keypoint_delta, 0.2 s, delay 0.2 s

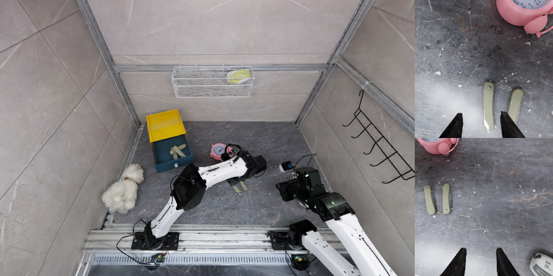R 323 707 324, -16 77 62, 97 0 26, 33. L 112 779 404, -22 91 35, 83 -1 56, 40. Camera 875, -1 76 65, 100 1 0

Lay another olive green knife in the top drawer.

R500500500504500501496500499 L521530498498501500491497495
